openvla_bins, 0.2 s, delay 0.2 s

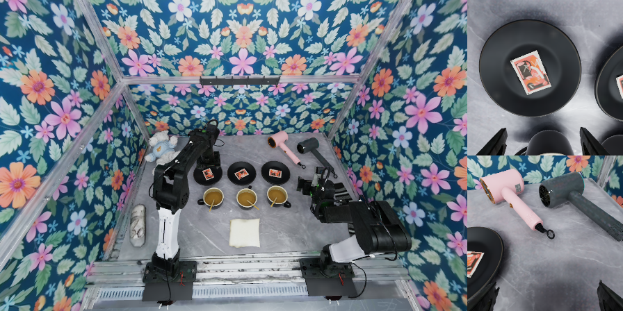R 375 119 935, 8 -44 89, 99 10 -3, 96. L -117 58 936, 1 53 85, 100 -7 4, 67. Camera 876, 0 -64 -77

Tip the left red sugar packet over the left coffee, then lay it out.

128 128 128 128 128 128 255 127 127 134 124 122 119 175
